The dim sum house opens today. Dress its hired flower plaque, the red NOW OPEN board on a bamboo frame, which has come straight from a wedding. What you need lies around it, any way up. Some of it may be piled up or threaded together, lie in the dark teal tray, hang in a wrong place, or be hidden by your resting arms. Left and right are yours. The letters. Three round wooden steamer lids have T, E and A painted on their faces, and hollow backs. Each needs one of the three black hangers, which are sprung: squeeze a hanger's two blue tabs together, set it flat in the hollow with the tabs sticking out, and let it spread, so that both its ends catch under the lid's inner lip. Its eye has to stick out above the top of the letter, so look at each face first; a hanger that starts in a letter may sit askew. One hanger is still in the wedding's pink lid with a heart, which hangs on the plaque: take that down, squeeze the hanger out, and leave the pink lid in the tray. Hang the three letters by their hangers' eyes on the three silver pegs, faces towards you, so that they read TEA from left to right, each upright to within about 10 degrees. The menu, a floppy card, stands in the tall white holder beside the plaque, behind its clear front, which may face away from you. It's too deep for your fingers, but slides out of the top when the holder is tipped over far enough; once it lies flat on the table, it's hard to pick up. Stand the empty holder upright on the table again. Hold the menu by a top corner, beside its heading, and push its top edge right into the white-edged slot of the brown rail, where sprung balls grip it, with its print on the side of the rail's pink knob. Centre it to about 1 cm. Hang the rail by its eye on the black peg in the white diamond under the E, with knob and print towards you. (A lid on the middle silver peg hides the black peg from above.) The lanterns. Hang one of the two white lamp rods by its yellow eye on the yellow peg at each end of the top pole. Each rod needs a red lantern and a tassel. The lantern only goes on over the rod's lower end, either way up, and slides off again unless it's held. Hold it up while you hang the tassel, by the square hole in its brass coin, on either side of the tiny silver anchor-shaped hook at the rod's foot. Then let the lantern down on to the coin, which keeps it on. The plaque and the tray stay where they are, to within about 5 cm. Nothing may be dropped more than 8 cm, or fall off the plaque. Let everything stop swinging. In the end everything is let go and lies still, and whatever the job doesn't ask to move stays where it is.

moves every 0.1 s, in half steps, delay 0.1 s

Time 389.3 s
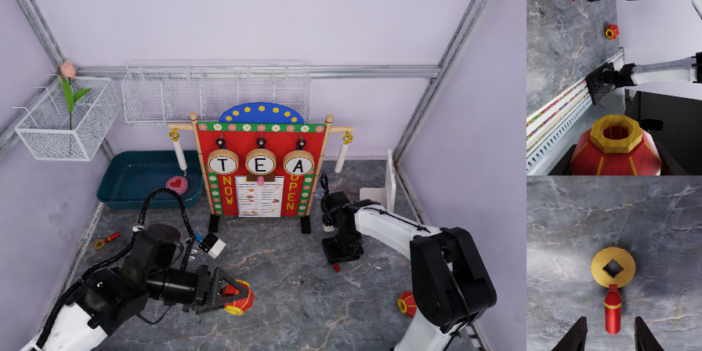C548 R553695344501600496598500522037 L489641297590543499542410492060

R503528494
R505518493498500500500
R503510494
R503508494
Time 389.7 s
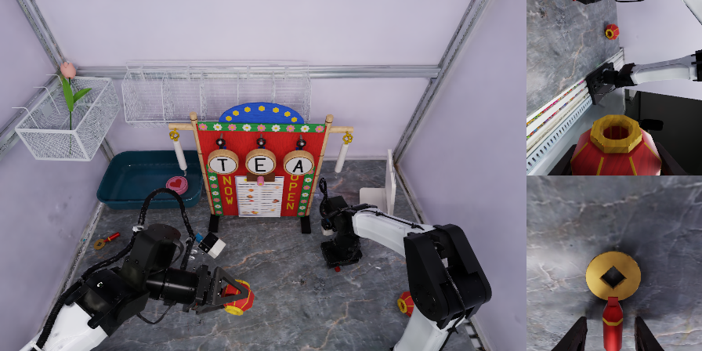C548 R553698343501600495598500522037 L489641297590543499542410492060

R503508494
R503508494
R503508494
R503506494
R504504497
R502504498
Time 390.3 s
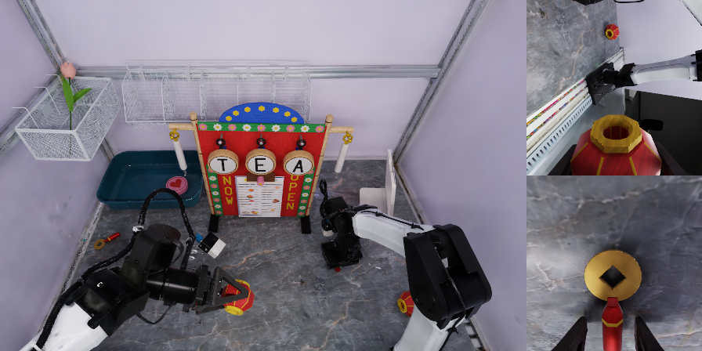C548 R553698343501600495598500522037 L489641297590543499542410492060

R502504498500502500468
R502504498500502500468
R499504496498500500484
R497504496498500500492
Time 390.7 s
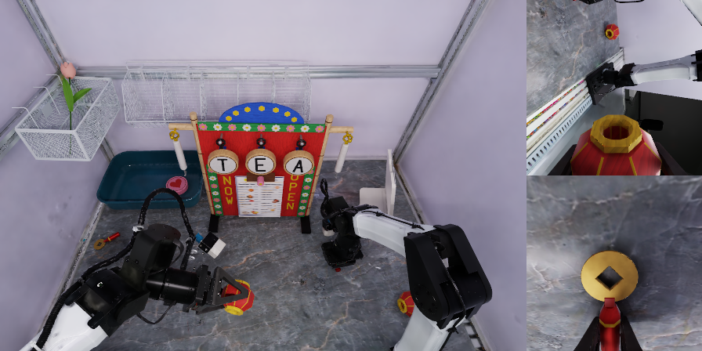C548 R554698343502600495598499522014 L489641297590543499542410492060

R497504496498500500492
R497504496498500500492
R502480486494500501490
R505458475490500499490
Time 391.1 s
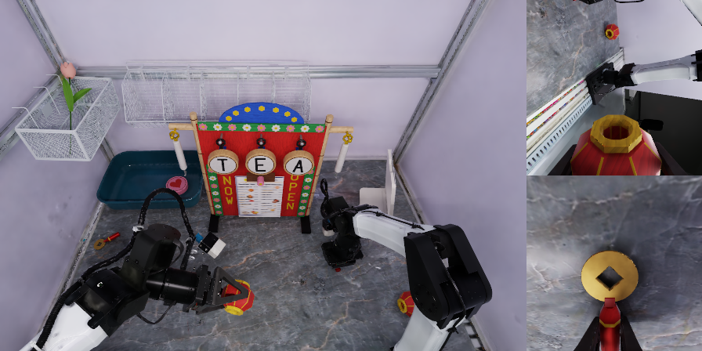C548 R554698343502600495598499522014 L489641297590543499542410492060

R504444481492500499490
R501430492498500500490
R497436510506500501490
R495446523512500502490
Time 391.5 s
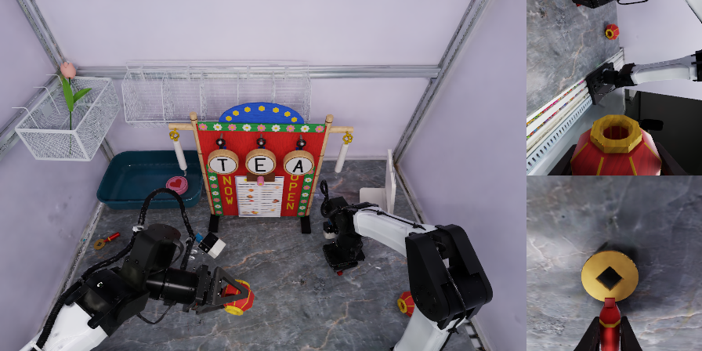C548 R554695340502599489598501522014 L489641297590543499542410492060

R497458523512500502490
R498464516510500501490
R498464516510500501490
R498464516510500501490
R498466518510500501490
R498464518510500501490
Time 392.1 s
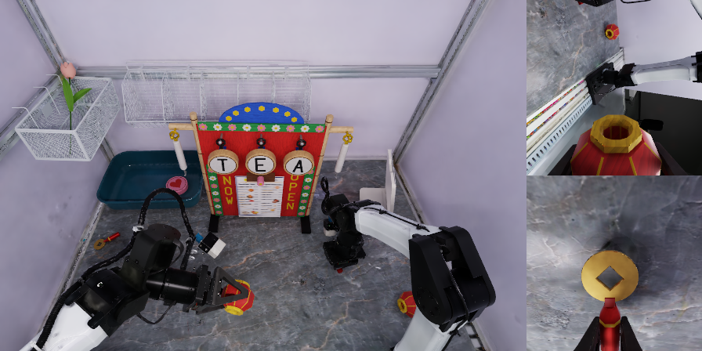C548 R554694340501599490598501522014 L489641297590543499542410492060

R498468516510500501490
R499478510508500499490
R503492504
R504502499
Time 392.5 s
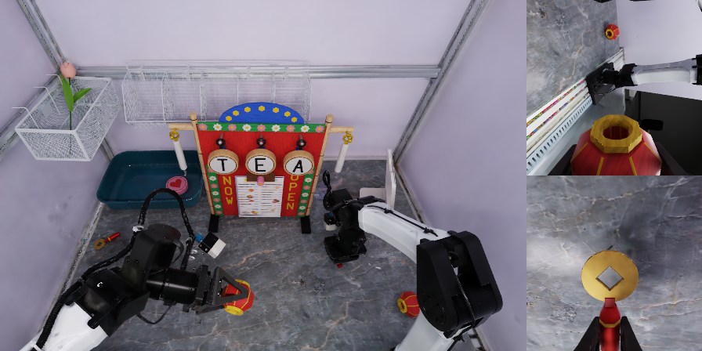C548 R553689342500600495598501522014 L489641297590543499542410492060

R504504499
R502504502
R502504502
R502504502
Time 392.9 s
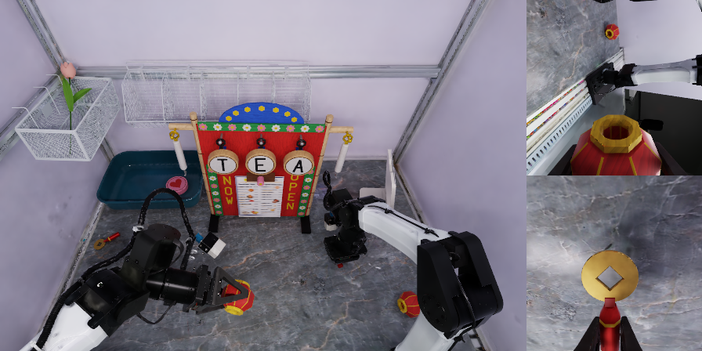C548 R553689342501600495598501522014 L489641297590543499542410492060

hold
hold
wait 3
R483496521516496498490 L496492515513500492490
R467490541534492495490 L490486532524502483490
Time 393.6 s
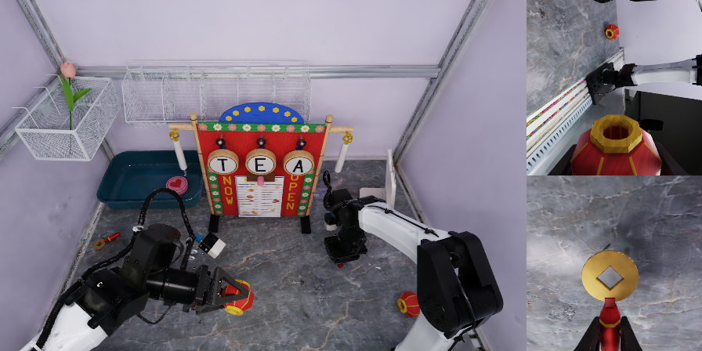C548 R554689343501600495598500522014 L489641297591542499542410491060

R427468558562484496490 L471490570547498475490
R393446563583476499490 L455492601567498471490
R365422561598474505490 L442498623586494476490
R351408565605478512490 L437498632598494481490
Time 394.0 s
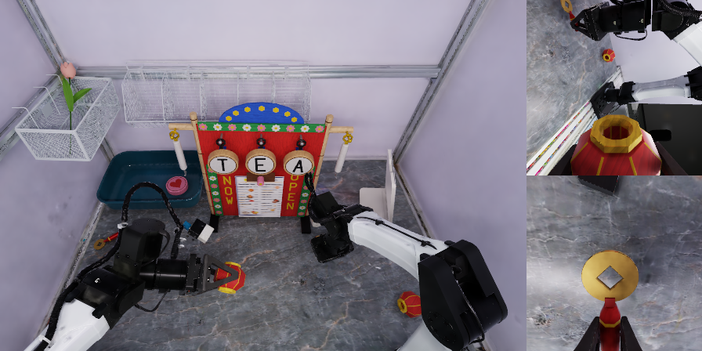C548 R538684347502597526593488535014 L481643313594532516535410473060

R345402563606484520490 L435496630607494488490
R345398559607490528490 L433490630612492493490
R348388555604494538490 L431488628613488501490
R349376551603496549490 L430486624612486505490
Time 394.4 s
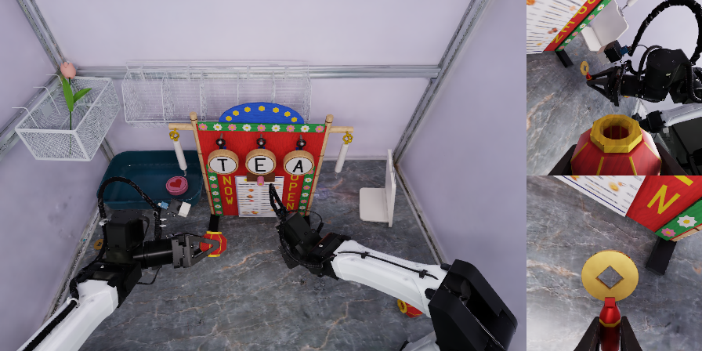C548 R513675349488575565588477542014 L469648337592517536537428441060

R353372546599496557490 L428490623609482512490
R355378536595496560490 L428494621603478514490
R364392526587496559490 L427502619595476517490
R369392520583496561490 L426504621590474520490
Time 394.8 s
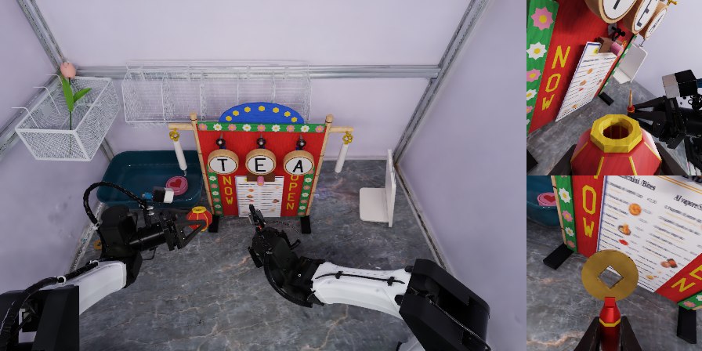C548 R490664352470538588590480539014 L458655357586505550547457423060

R373396517575496563490 L426498625584472523490
R373392515569496565490 L426496625578470526490
R375394515559496565490 L445484602563474520490
R384410510550496558490 L461480586548478514490
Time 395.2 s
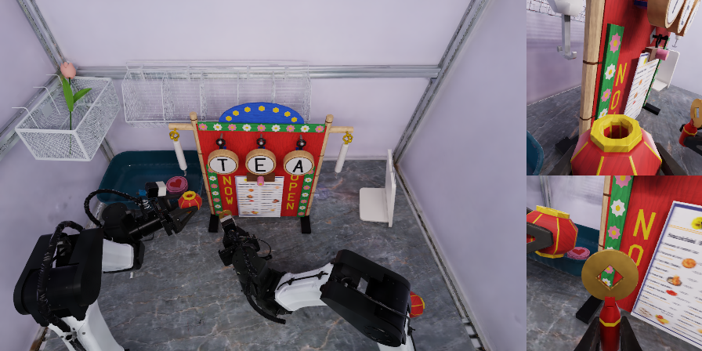C548 R469661355462505592591488539014 L447659376580495560559488420060

R414434520536496544490 L483470557531486504490
R438458531524496529490 L499466538516492498490
R475468538515498518490 L503474522507496495490
R493472541510500513490 L500486516501496496490
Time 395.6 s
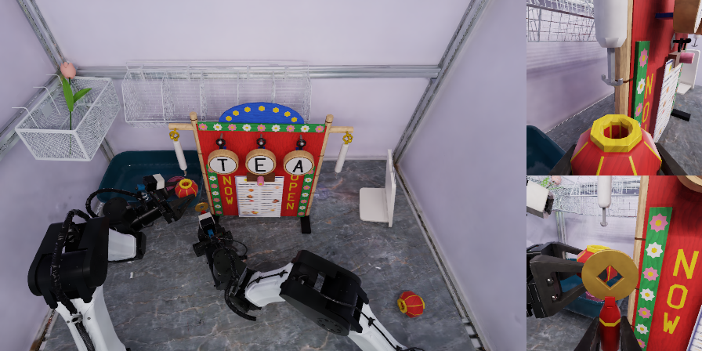C548 R457657358461489591592497539014 L446656382578490562562500422060

R506478531507500509490 L498492512
R503486520507498507490 L496496513499496496490
R496496503504496503490 L498496512
R491498495504494503490 L496496513499496496490
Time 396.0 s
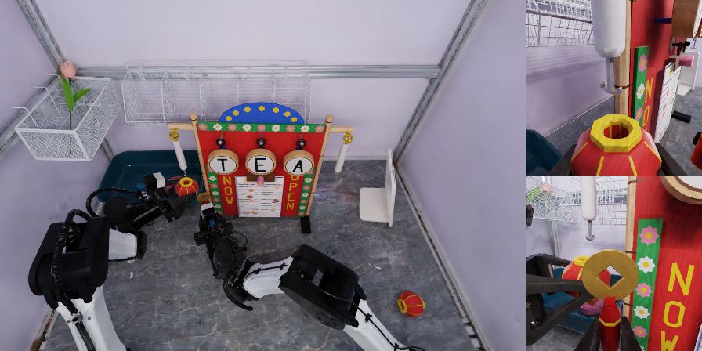C548 R458654364464486592593499536014 L446655382578489562562500422060

R491496495504494503490 L497498510
R493496495504494503490 L499502506
R496494497504496503490 L501504504
R497492496504498503490 L500502502
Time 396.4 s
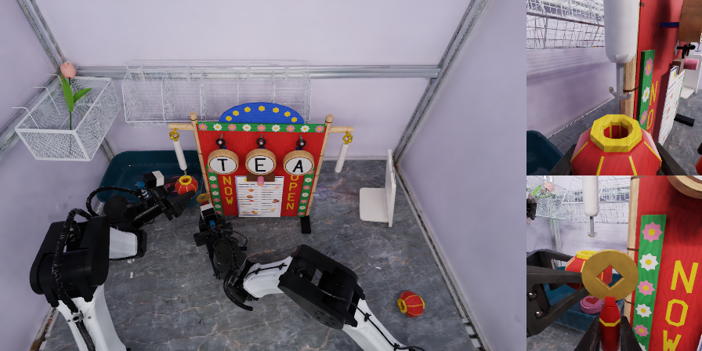C548 R457655364462485592593499538014 L446654384576488563564499423060

R500490498
R500492498
R500494500
hold
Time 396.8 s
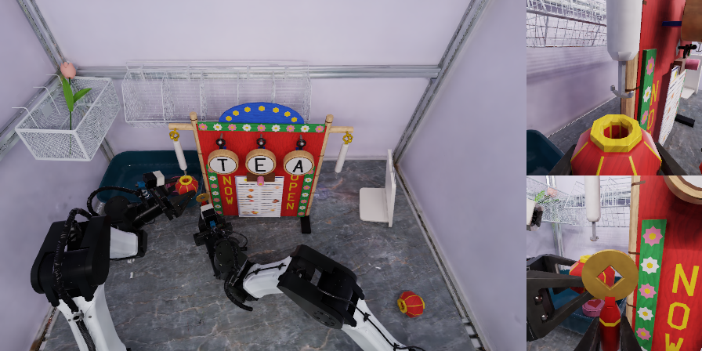C548 R457654363462483591592500538014 L446655384576488563564499423060

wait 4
L504498499498500500490
L508496499
L508492499
L508488499
L504482499
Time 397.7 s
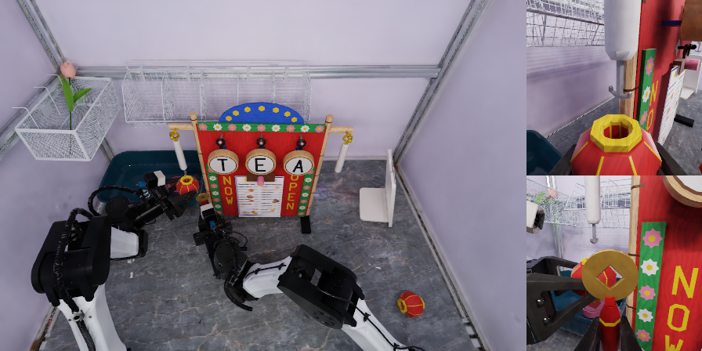C548 R457654363462483591592500538014 L446655384577488563563498423060

L502476498
L502468498
L501460496
L501460496
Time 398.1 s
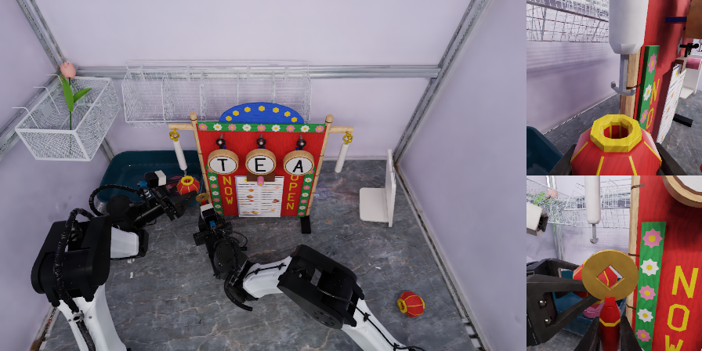C548 R457654363462483591592500538014 L446655384576489564564496423060

L501464496506500501490
L502470498
L502474498
L501476496
